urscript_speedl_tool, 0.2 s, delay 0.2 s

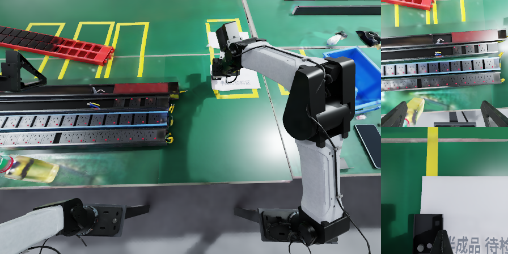R 128 518 498, -3 85 53, 100 2 3, 2. L -348 244 219, 0 88 47, 100 2 -4, 95. Camera 563, -1 91 42, 100 1 0

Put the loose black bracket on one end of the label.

speedl(in_tool([-0.005, 0.001, 0.002, 0.00, 0.01, 0.01]), a=5) # right
rq_move(255) # right
speedl(in_tool([0.000, 0.000, 0.000, 0.00, 0.00, 0.00]), a=5) # left
rq_move(0) # left
